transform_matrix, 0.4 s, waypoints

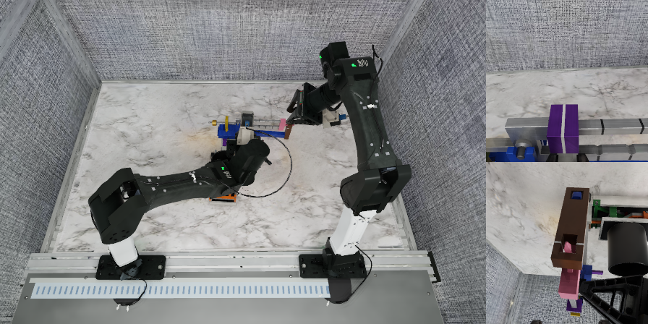R 362 -166 280, 17 53 -83, -98 13 -12, 35. L 357 -40 218, 97 -5 -24, -6 -100 -1, 12. Camera -144 -15 923, 48 -2 -87, -1 -100 2
right matrix: -0.040 -0.985 0.169 0.362 -0.836 0.126 0.534 -0.166 -0.547 -0.120 -0.828 0.280; gripper: 0.035
left matrix: 0.235 -0.058 0.970 0.357 -0.027 -0.998 -0.053 -0.040 0.972 -0.013 -0.236 0.218; gripper: 0.012

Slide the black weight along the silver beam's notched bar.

right matrix: -0.040 -0.986 0.163 0.362 -0.838 0.122 0.531 -0.166 -0.544 -0.115 -0.831 0.280; gripper: 0.034
left matrix: 0.227 -0.064 0.972 0.357 -0.006 -0.998 -0.064 -0.046 0.974 0.009 -0.227 0.219; gripper: 0.009
